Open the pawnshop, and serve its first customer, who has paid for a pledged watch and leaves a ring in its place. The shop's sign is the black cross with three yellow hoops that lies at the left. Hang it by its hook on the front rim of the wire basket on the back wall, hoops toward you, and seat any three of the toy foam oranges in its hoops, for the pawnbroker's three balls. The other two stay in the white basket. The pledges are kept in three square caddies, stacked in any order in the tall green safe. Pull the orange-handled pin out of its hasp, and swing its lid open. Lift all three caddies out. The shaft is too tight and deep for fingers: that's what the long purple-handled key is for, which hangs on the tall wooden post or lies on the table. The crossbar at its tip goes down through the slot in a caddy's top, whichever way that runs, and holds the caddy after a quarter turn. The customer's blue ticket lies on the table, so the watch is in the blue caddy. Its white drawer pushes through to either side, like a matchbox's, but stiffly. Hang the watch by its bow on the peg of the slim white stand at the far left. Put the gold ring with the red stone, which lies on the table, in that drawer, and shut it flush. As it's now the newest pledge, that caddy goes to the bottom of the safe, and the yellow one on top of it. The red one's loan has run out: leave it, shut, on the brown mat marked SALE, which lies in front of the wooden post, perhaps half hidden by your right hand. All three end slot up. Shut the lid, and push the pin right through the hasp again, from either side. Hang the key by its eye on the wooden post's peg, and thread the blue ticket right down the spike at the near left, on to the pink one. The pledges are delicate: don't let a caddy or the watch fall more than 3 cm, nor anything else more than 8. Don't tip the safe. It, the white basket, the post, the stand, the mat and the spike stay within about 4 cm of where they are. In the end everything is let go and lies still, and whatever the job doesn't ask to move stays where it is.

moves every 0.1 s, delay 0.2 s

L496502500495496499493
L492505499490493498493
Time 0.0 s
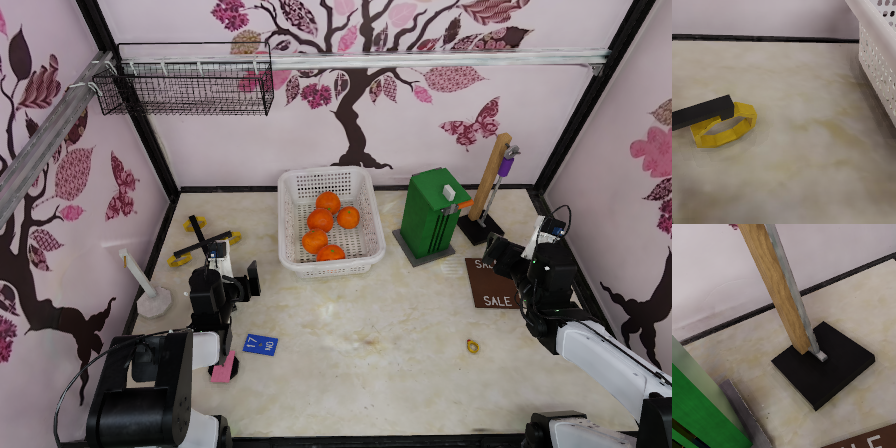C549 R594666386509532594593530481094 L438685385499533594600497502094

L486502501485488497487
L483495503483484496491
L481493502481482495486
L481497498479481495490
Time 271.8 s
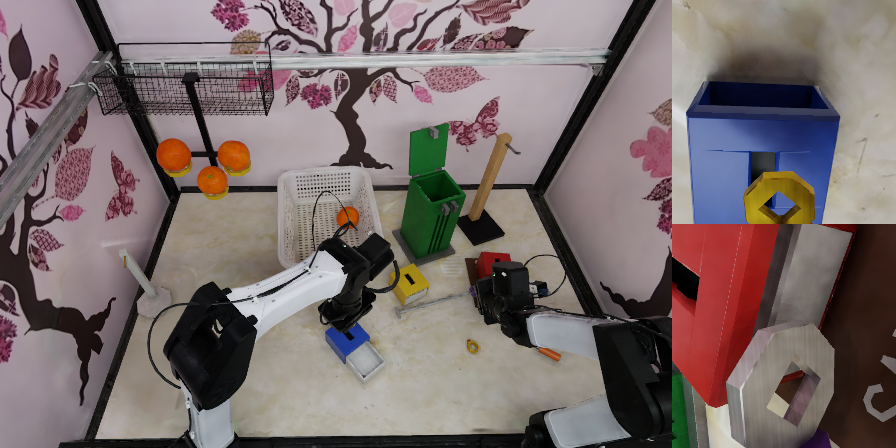C549 R587703379505569572522570432024 L503689352507599509573489567032

L486481526512505489500
L485482525513506489500
L480481529514506489500
L485482525513504490500
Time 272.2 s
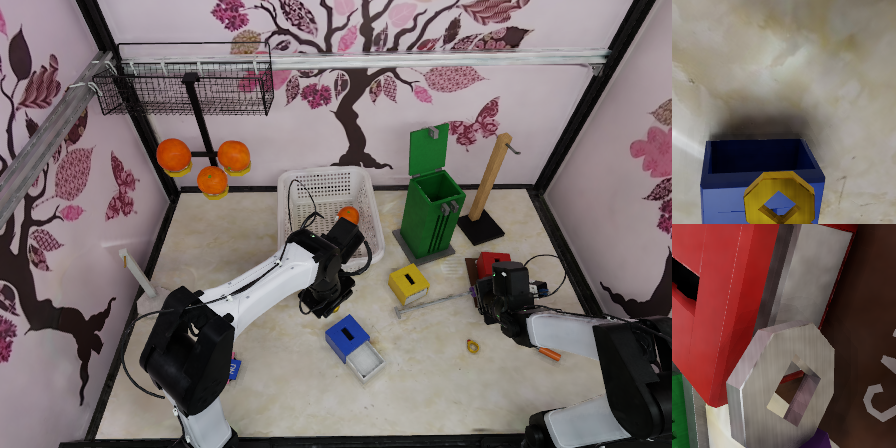C549 R587703379505569572522570432024 L495686360513598515572480566032

L485481524515505491500
L483481523516506492500
L476479525518505493500
L480479524517504494500
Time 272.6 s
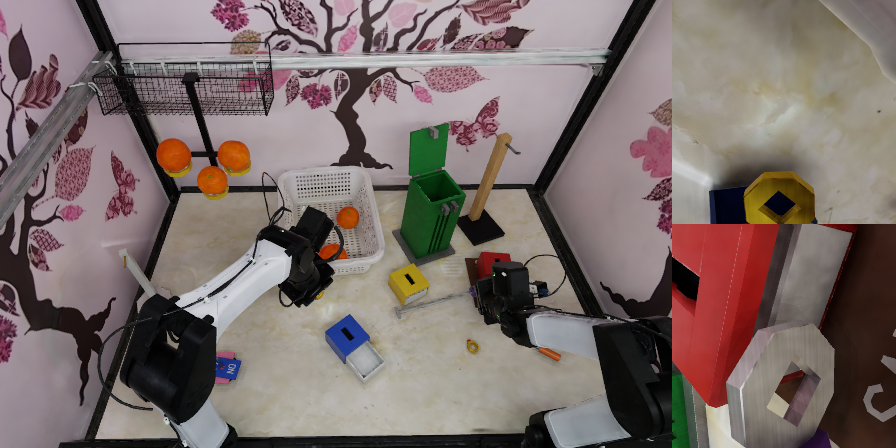C549 R587703379505569572522570432024 L486684366519596523571471564032

L481479522518505495500
L479480522519506496500
L471479524521505496500
L479479522519504496500
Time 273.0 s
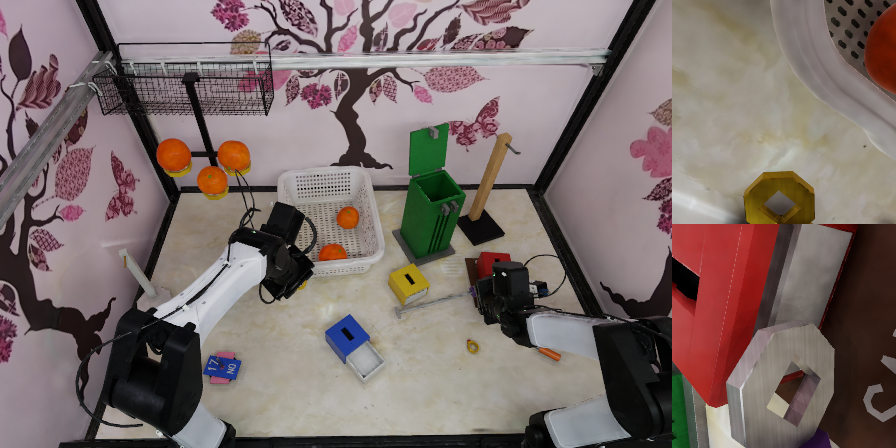C549 R587703379505569572522570432024 L476682371521592532570463560032

L479477520521505498500
L477477519522506499500
L469476518523505501500
L475476518521504501500
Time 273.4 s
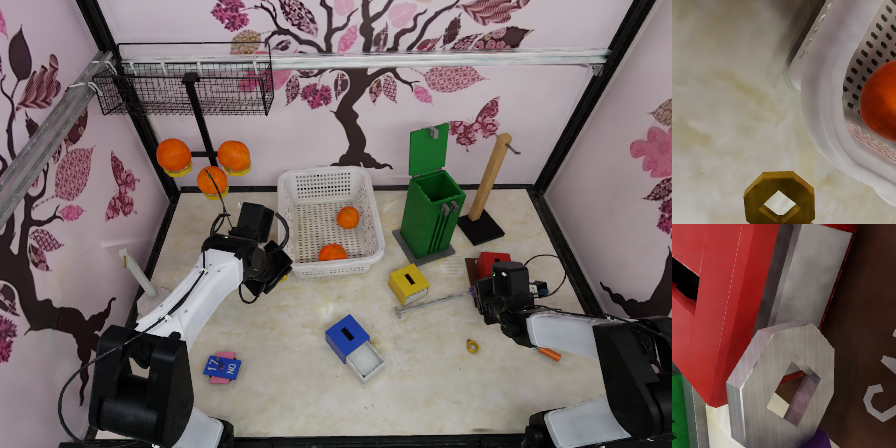C549 R587703379505569572522570432024 L465680374522588542570456556032

L476475517522505502500
L474476516523505504500
L465475515525504505500
L476475515522504504500
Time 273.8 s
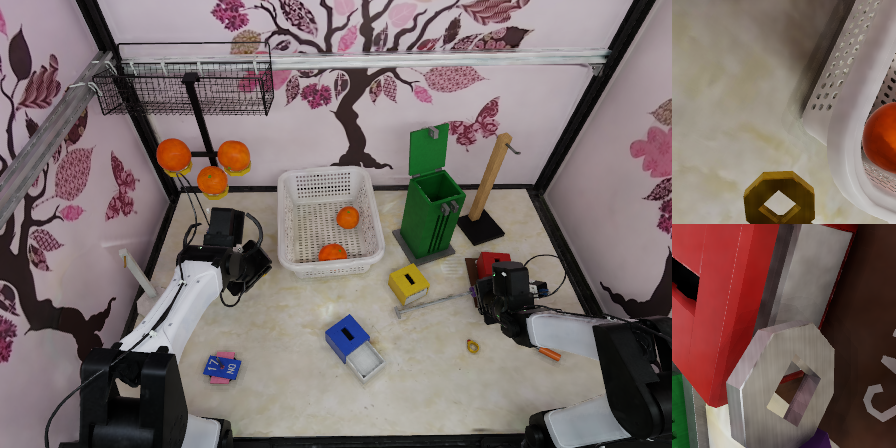C549 R587703379505569572522570432024 L453678376519583552571452551032

L476474513523505506500
L474474511523505509500
L466474508524503510500
L462471506525503513500
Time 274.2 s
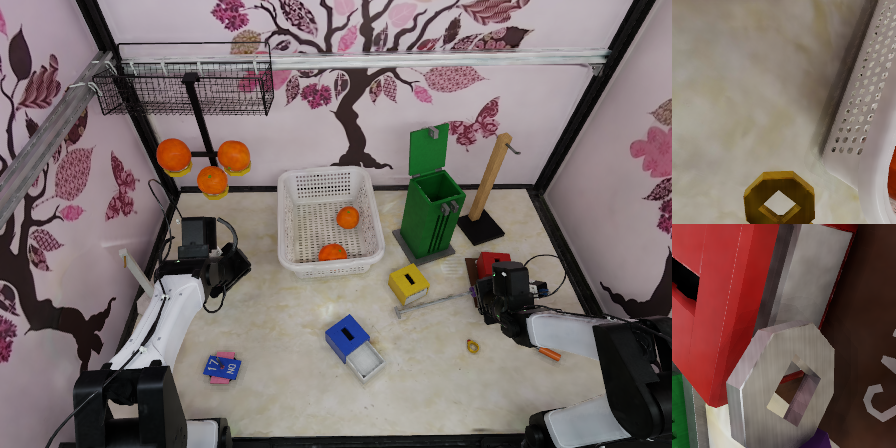C549 R587703379505569572522570432024 L442677376514577562574450545032

L462470506526504515500
L466471506525504515500
L467471503524504517500
L466471499524503520500
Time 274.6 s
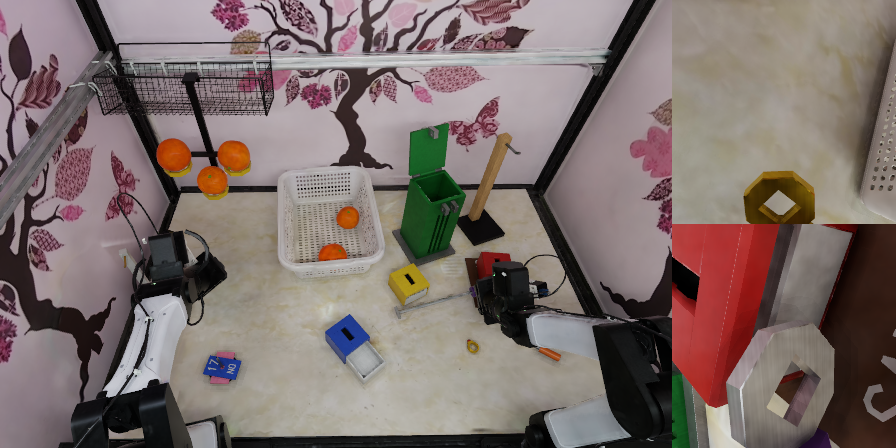C549 R587703379505569572522570432024 L428676374504570572578453542032

L471471499522503519500
L470470497522503521500
L468469497522503523500
L473471497521503521500
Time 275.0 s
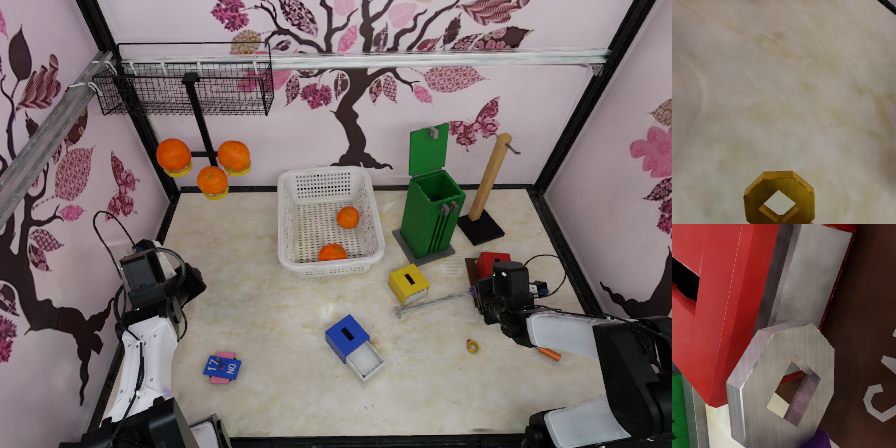C549 R587703379505569572522570432024 L417675370494562579583460538032

L473472494519503523500
L473471491519502526500
L479472493517502523500
L479472490516502526500
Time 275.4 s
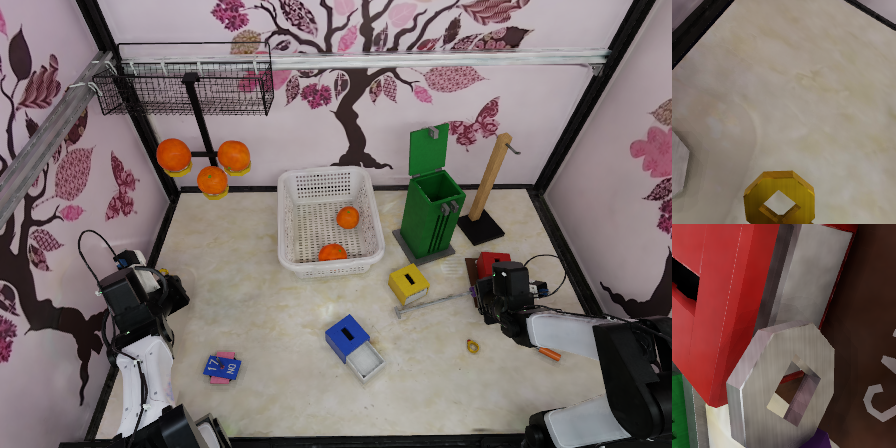C549 R587703379505569572522570432024 L406675364482553583587470538032

L479471490516502528500
L482473491514501525500
L482472496514502525500
L483470501514502524500
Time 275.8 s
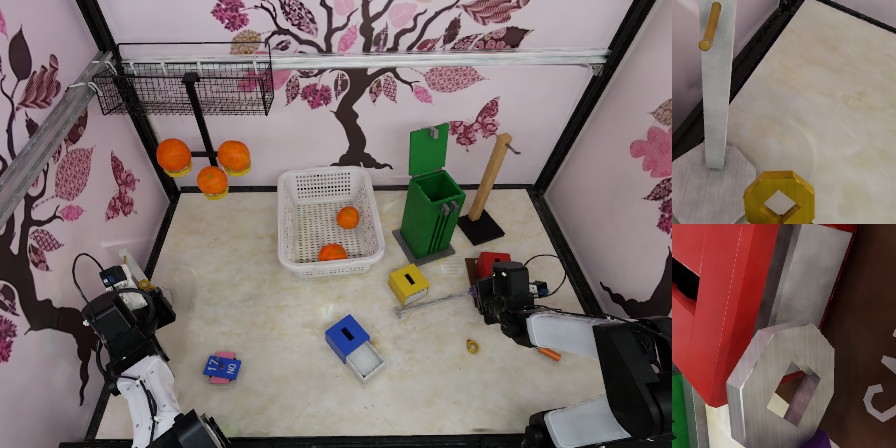C549 R587703379505569572522570432024 L399676357470545584590483541032

L481471500514501523500
L489473503512502519500
L493473509510503516500
L496473514509504513500
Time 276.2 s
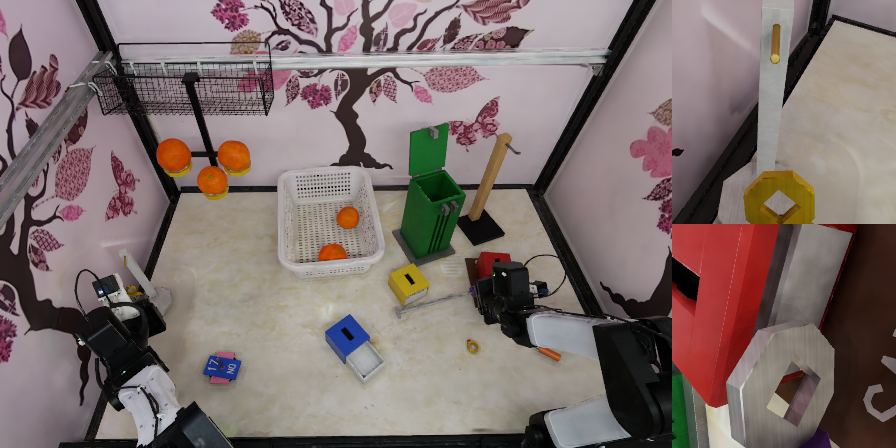C549 R587703379505569572522570432024 L393676355463537585590493542032

L496476515509503510500
L495475515509502510500
L495471516510502510500
L494469517510502510500
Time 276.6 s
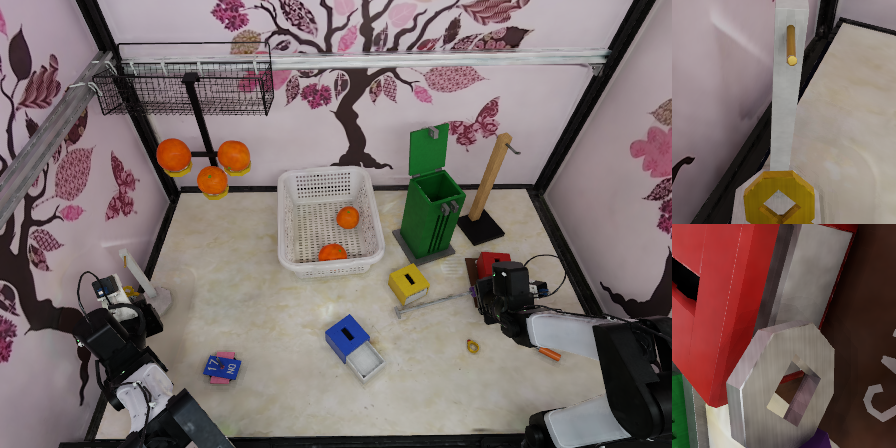C549 R587703379505569572522570432024 L392677357463537585591494542032

L494468517510502510500
L494466514510501510500
L496466512510501510500
L497466510510501510500
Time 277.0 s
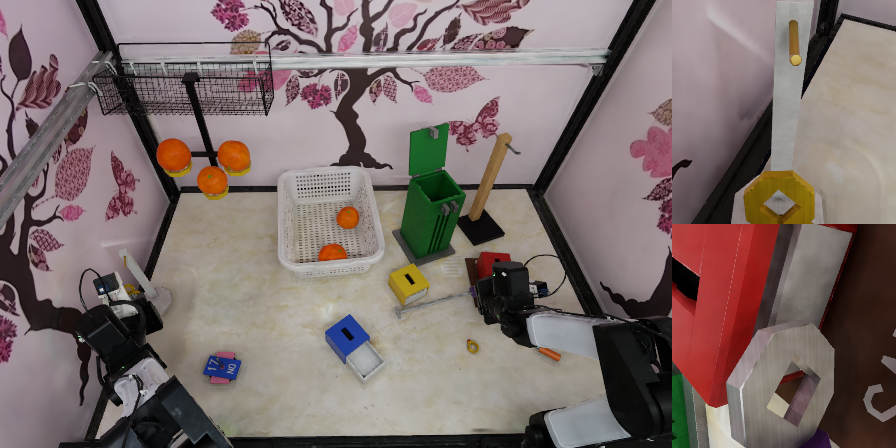C549 R587703379505569572522570432024 L391679359463538585591495541032

L498467510510502510500
L498467510510502510500
L499467510510502509500
L499470509510502509500
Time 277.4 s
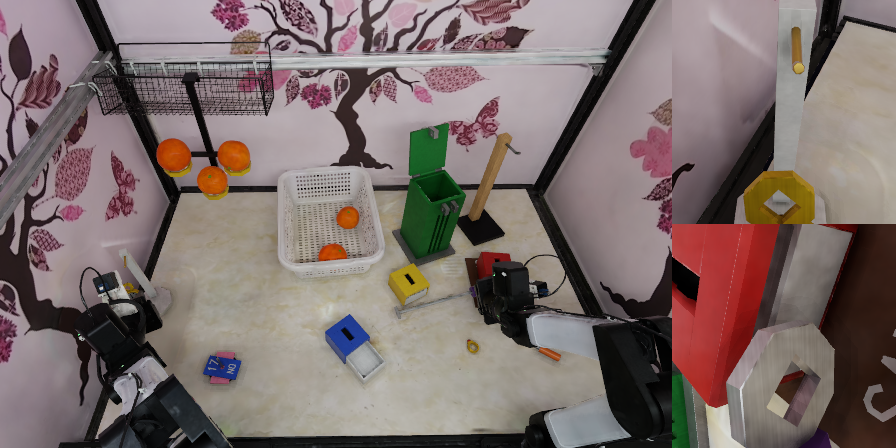C549 R587703379505569572522570432024 L390678359463537585591496542032

L498475506508501507500
L499482503506501505500
L500489502504501503500
L501495501
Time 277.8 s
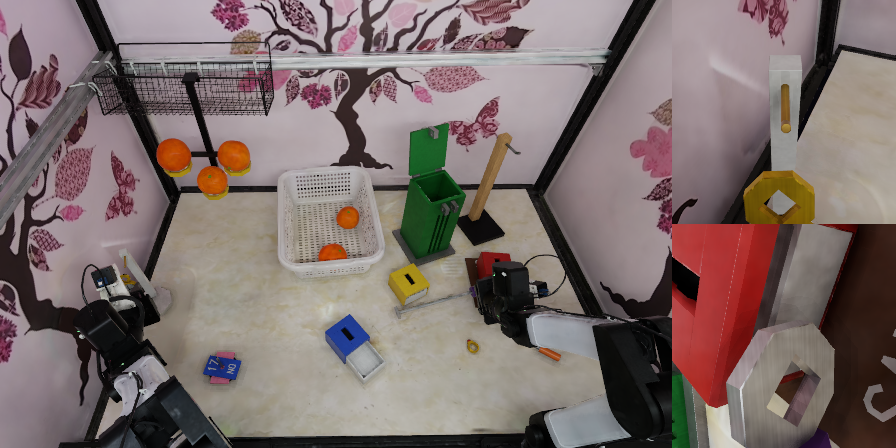C549 R587703379505569572522570432024 L390671361461529588591499540032

hold
L501502500
L501504500
L501504499
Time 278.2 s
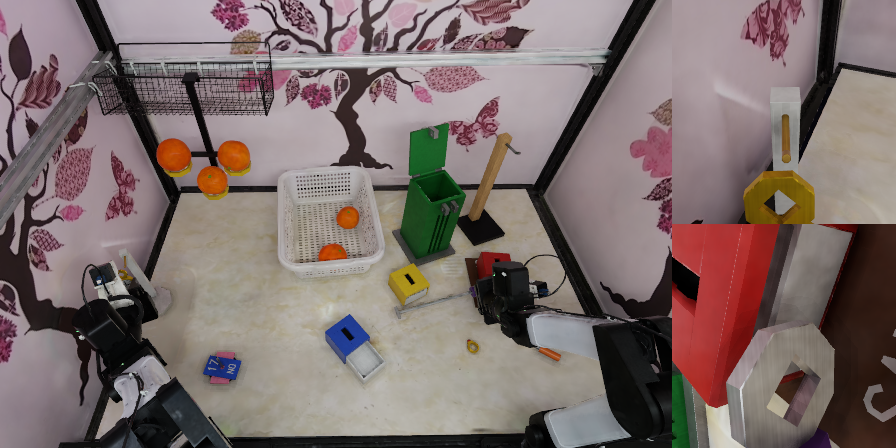C549 R587703379505569572522570432024 L390669362461525589592501540032

L500504499
L500504499
L500504499
L500504499
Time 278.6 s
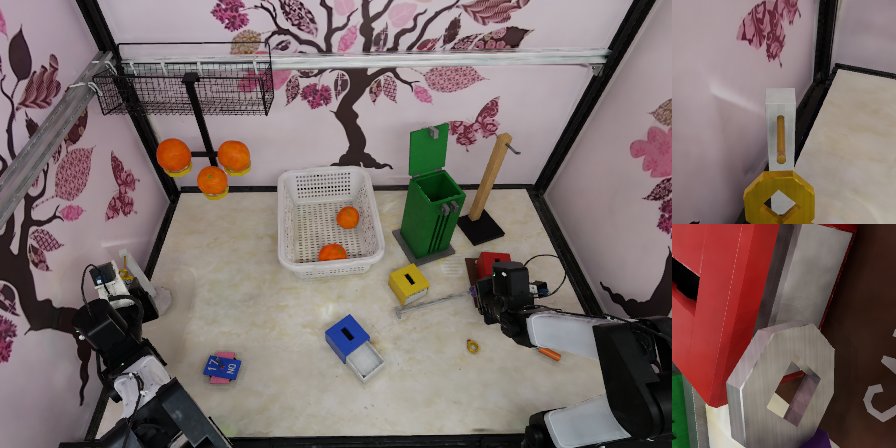C549 R587703379505569572522570432024 L390669362462525589592500539032

L500504499
L500504499
L498505504498499500500
L496506508498499501500
L494505509
L493499509500498503500
L492493509501498505500
L492491510501498505500
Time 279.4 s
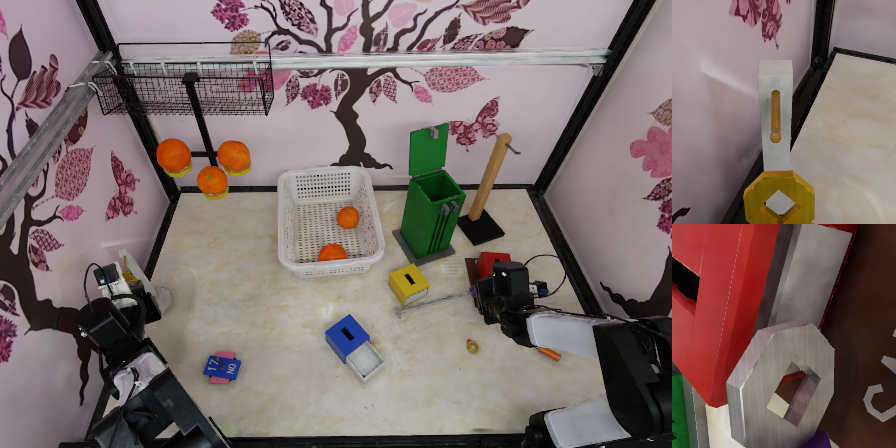C549 R587703379505569572522570432024 L390674363463530588592499539032

L492493510501499505500
L492494510501499505500
L492495508501499505500
L494493506501499505500
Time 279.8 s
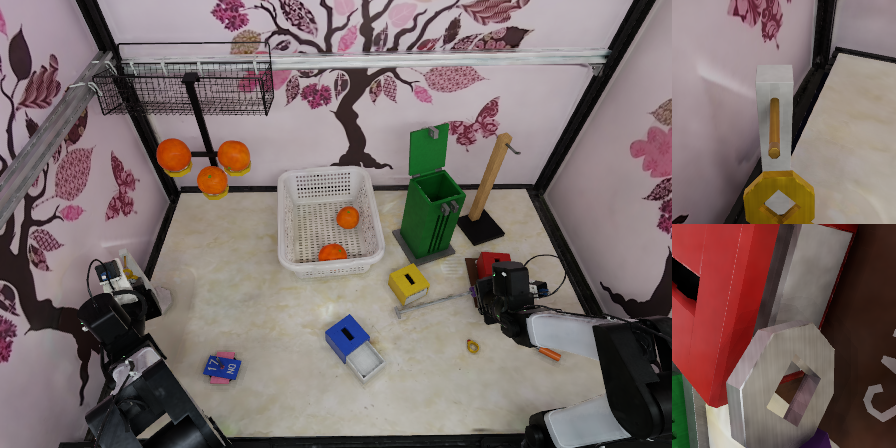C549 R587703379505569572522570432024 L389675366463530588592499539032

L495490504501499505500
L495489504501499505500
L496490504501499505500
L496492503501499504500
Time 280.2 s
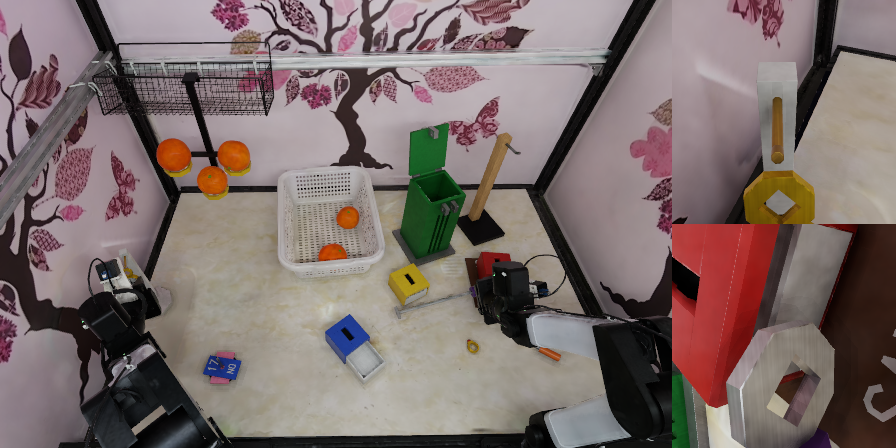C549 R587703379505569572522570432024 L388675367463530588592500539032

L497494502501499503500
L497496501
L498498501
hold
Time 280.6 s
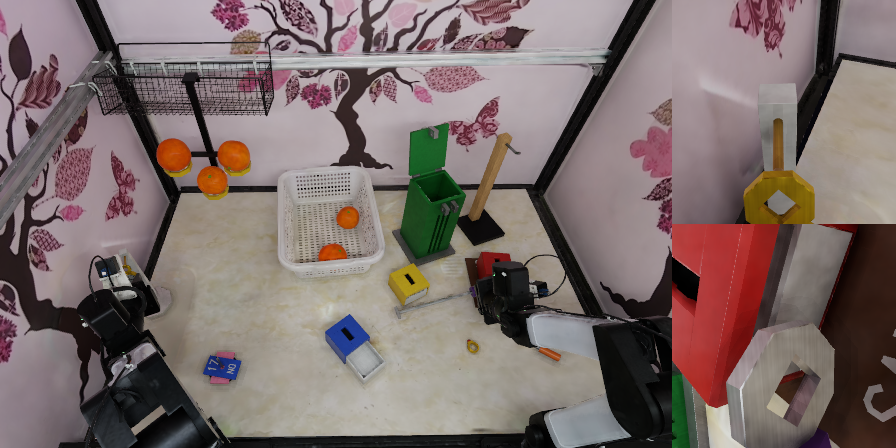C549 R587703379505569572522570432024 L388673367462528588592502540032

hold
hold
hold
hold
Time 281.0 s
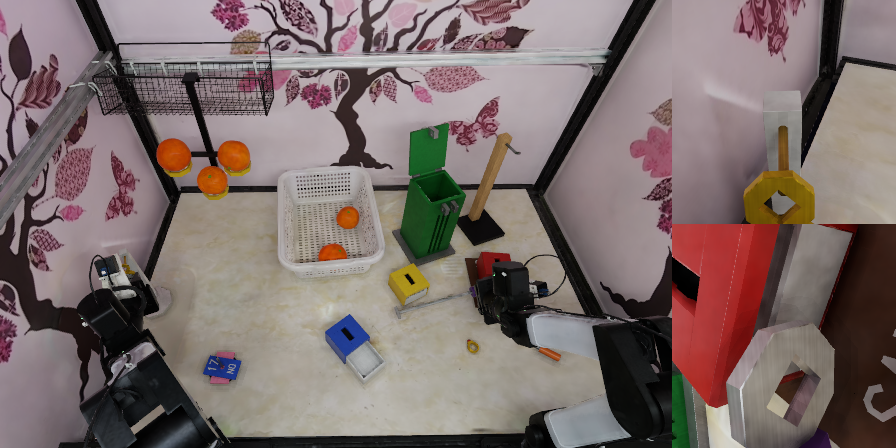C549 R587703379505569572522570432024 L387673368461528588592502540032

L500501502
L499501503500500501500
L498501505
L497501506
L497500507502499501500
L497499507503499502500
L496497507507499503500
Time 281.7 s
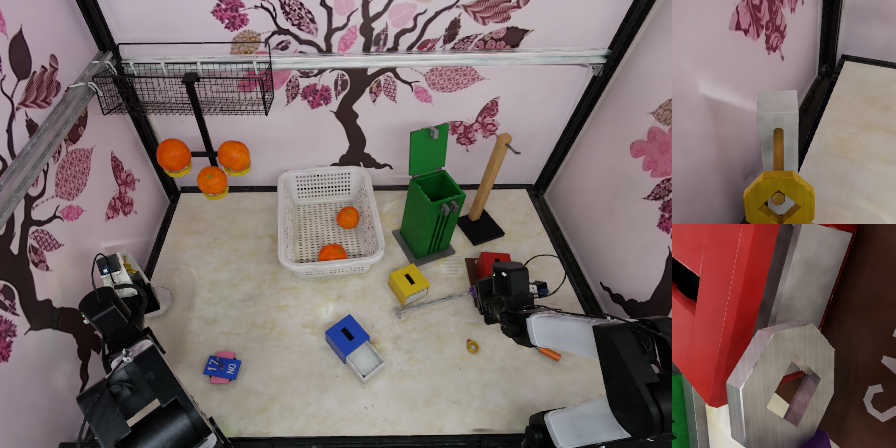C549 R587703379505569572522570432024 L387674369461528588592503539032

L495495507510499505500
L496495504509499504500
L500499502508500502500
L501502500507500501500
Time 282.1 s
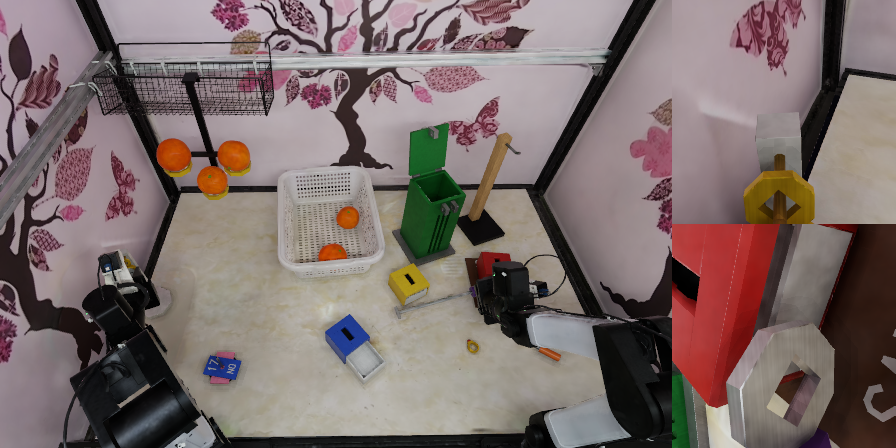C549 R587703379505569572522570432024 L385674373460521589592505540032

L501505500507500500500
L501505499506500500500
L502504497504499499500
L503503496503499498500
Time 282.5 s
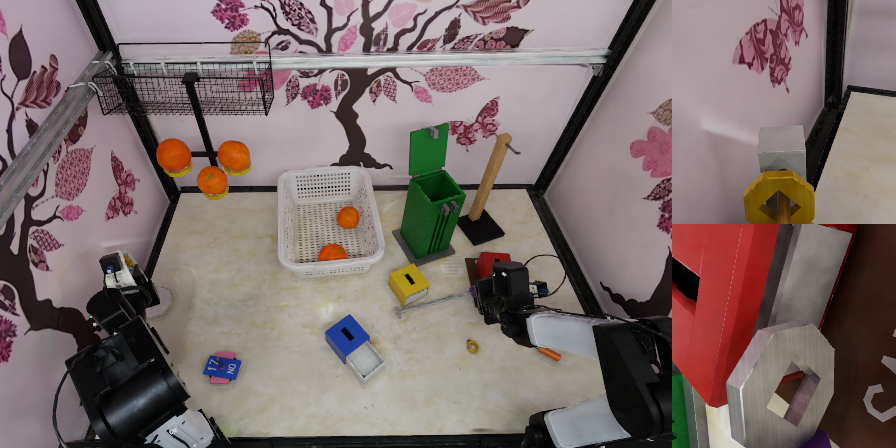C549 R587703379505569572522570432024 L384675374460515590591506540032

L504504496502500498500
L503505496501500497500
L503506496500500497500
L502506496
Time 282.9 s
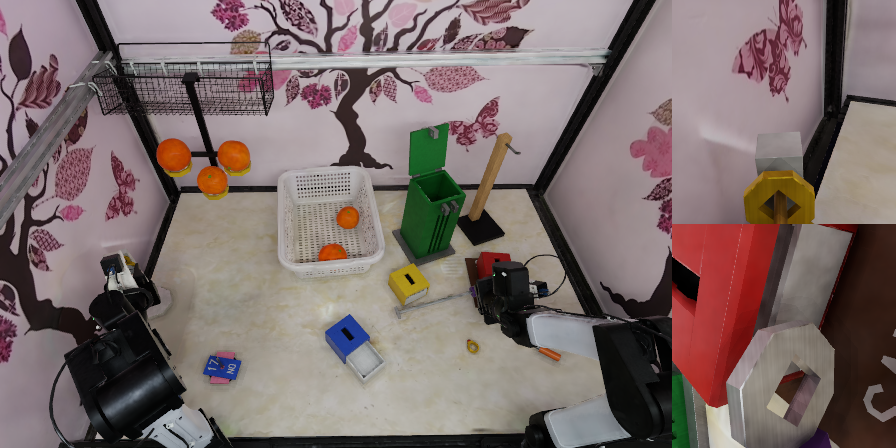C549 R587703379505569572522570432024 L385674374460512591591506540032

L501505497
L500503498
hold
hold
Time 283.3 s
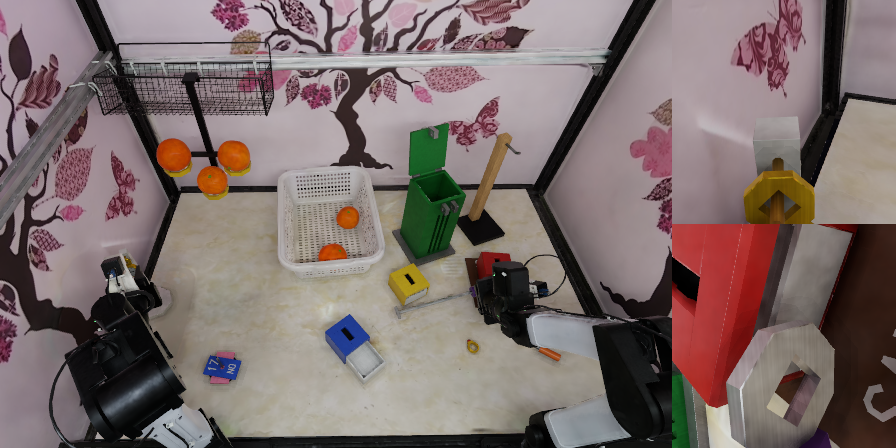C549 R587703379505569572522570432024 L385675373460513591591504540032

L501501500500500500515
L501501500500500500515
L501501499500500500510
hold
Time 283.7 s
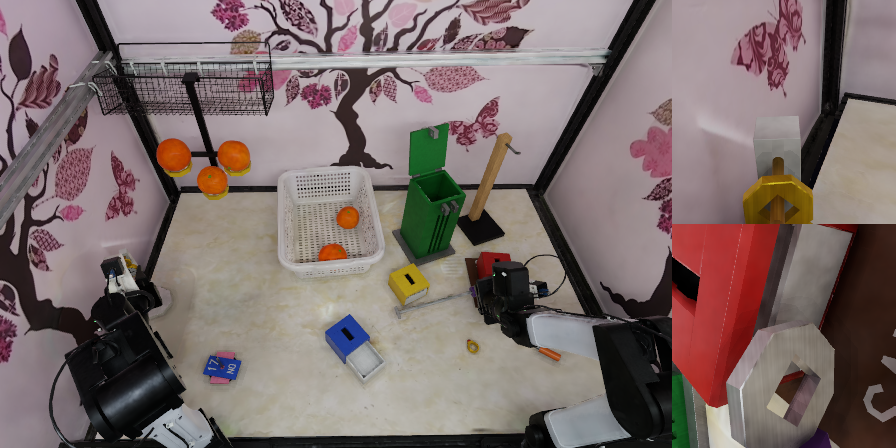C549 R587703379505569572522570432024 L385675373460513591591503540045

hold
hold
L505499487
L511500473
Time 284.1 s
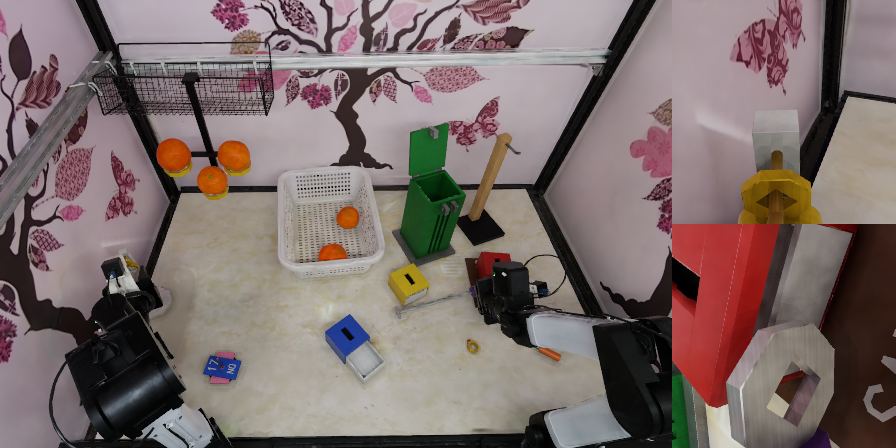C549 R587703379505569572522570432024 L385675373460513591591503540045

L524499470497503495500
L532495474495505491500
L533499484493507489500
L536506496490508484500
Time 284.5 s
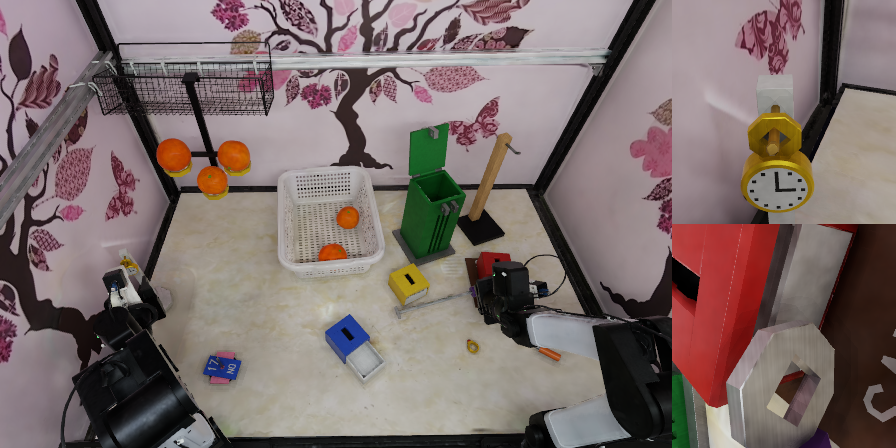C549 R587703379505569572522570432024 L391672365460512591592502540045

L538515507486509479500
L537513513486509479500
R500493498 L533501516488507482500
R500487497499500500490 L532497518489505484500
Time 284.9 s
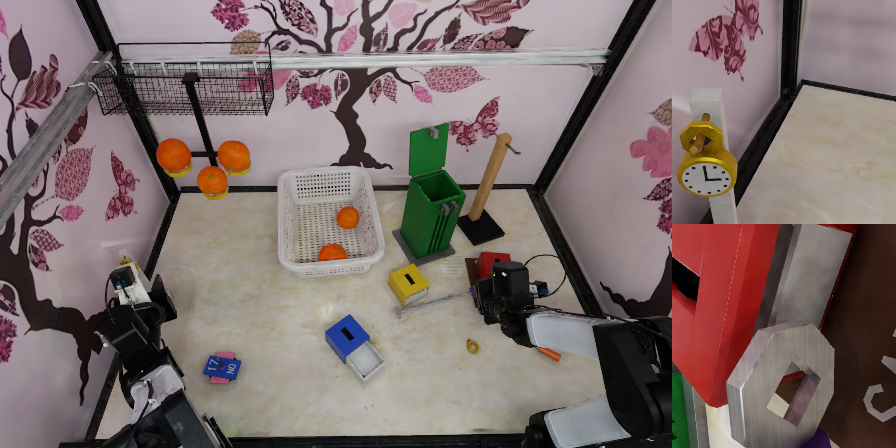C549 R587703379505569572522570432024 L403669365472521594595493530045

R501481496498500500490 L534496519489505484500
R500482498 L524498513490503488500
R501476498498501500490 L523498512490502489500
R503474496497501500490 L527499513490502490500
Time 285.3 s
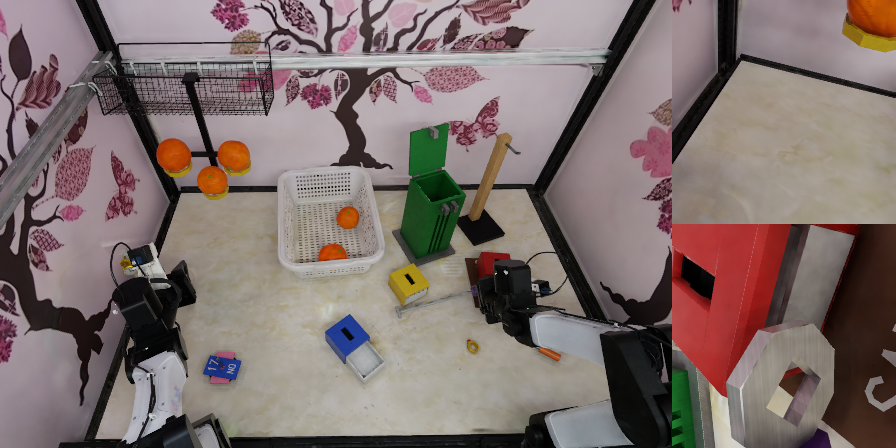C549 R587699379505569573522570432024 L414666372484531594596482522045

R505466496497502500490 L536497518489505490500
R505471496 L525498513491503492500
R507473495497502500490 L524500511490502492500
R510474493495503499490 L528502511489502493500
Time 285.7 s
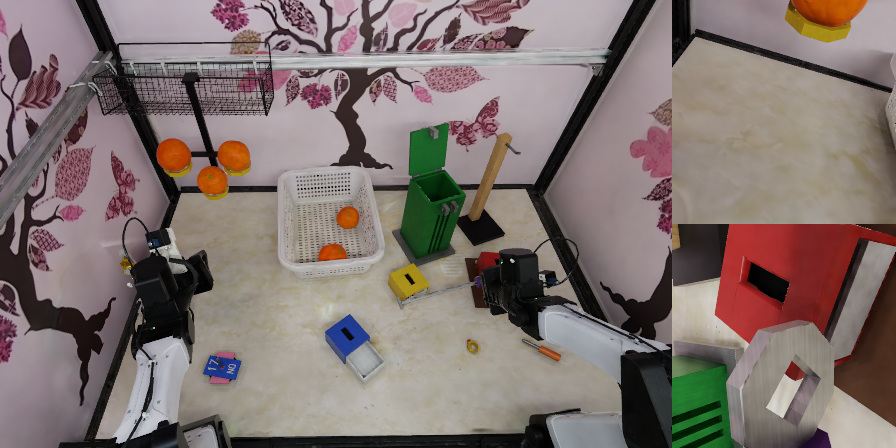C549 R588689379505568573522571433024 L425664377494538592595476517045

R512466495496504499490 L538500514489504493500
R509470496498503500490 L528499511491502495500
R511470496498503500490 L526500508491501495500
R515473494497504499490 L529502507490501495500
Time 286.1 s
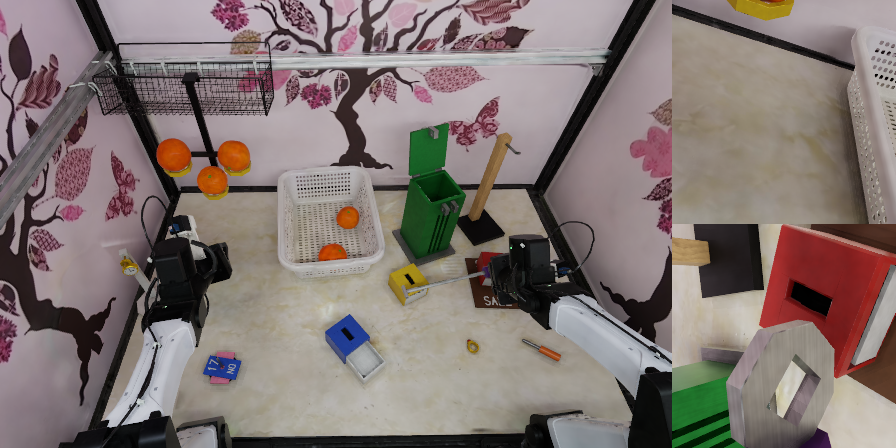C549 R590679380507568573520570432024 L436664382502546589595471513045

R518467496497505500490 L539501510489503495500
R513471496499504500490 L529501507491502497500
R513471496499504500490 L527502505491501498500
R515472494498504500490 L529503503490501498500
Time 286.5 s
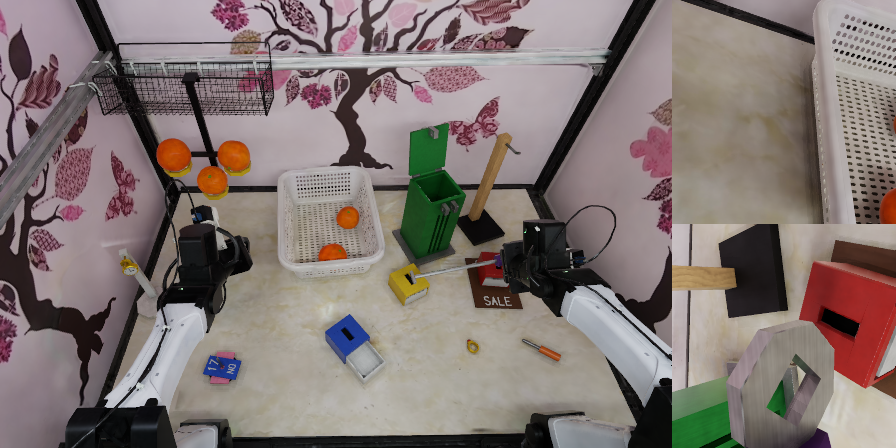C549 R595670381511569572516570430024 L448664385509552585594467510045

R520466496498506499490 L538503504489502498500
R515472497498505500490 L530502503492502499500
R514475496497504500490 L528503501492501500500
R516478495496505500490 L529505499491500500500
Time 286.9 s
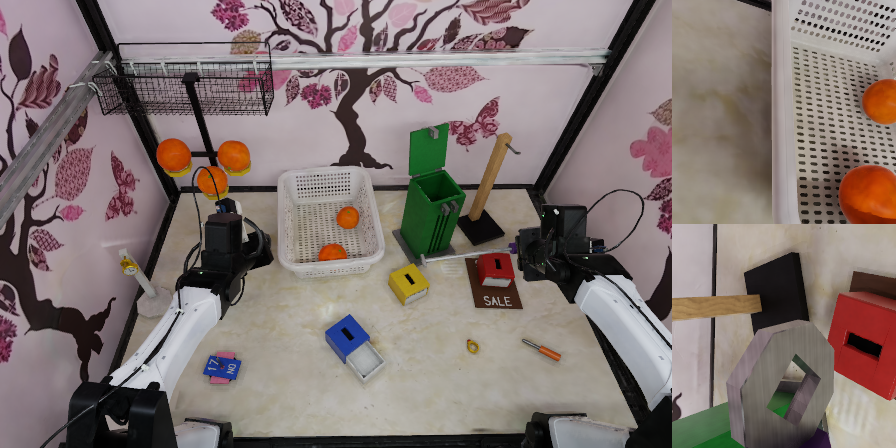C549 R600660381515567572512571431024 L459664386515558580593465508045

R521474496496506500490 L538504500490502500500
R515479497497504500490 L529503500492501500500
R513481497497504500490 L527505498492500501500
R512483497497503500490 L529507496492500502500
